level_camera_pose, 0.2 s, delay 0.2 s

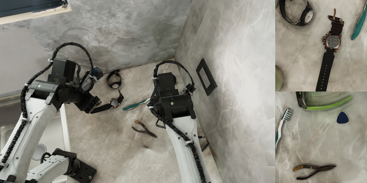R 111 678 194, 14 96 23, 72 6 -69, 89. L -174 687 262, 33 90 29, 70 -3 -71, 79. Camera 864, 0 93 38, 100 0 0
R528669298514596523572506431089 L456672316533590529570497429079

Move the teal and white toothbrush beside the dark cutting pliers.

R512684315508597521547515413048 L461684316546585526552499414074
